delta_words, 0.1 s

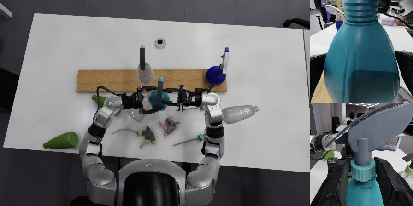R 10 620 151, -99 -3 10, 11 -11 99, 28. L 3 686 157, 98 9 15, 15 -1 -99, 73. Camera 859, -2 98 20, 100 2 0

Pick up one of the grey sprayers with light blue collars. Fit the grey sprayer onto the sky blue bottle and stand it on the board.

R left 1 down 5 near 2 tipaway 8 tipright 1 close 28 L right 0 close 40
